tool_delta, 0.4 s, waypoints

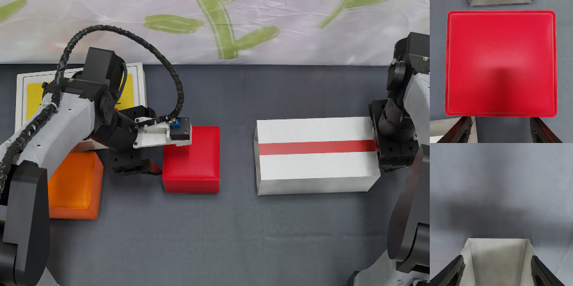R 298 881 359, 8 100 -1, 4 -1 -100, 74. L -102 886 351, 48 87 1, -1 2 -100, 65. Camera 954, 0 92 39, 100 0 0

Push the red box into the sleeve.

R500500500500500500501 L510502528499502496501
